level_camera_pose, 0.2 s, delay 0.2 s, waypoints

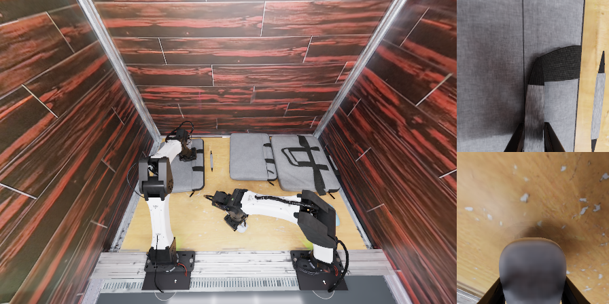R 34 761 195, 2 100 -1, 69 -1 72, 56. L -224 757 559, 16 94 31, 97 -20 10, 18. Camera 801, 0 78 63, 100 1 0
R509690299502600499569499572056 L444689390516594531597480510018

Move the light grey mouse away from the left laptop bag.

R517683302500600500544500590052 L444690389517594529597479510000
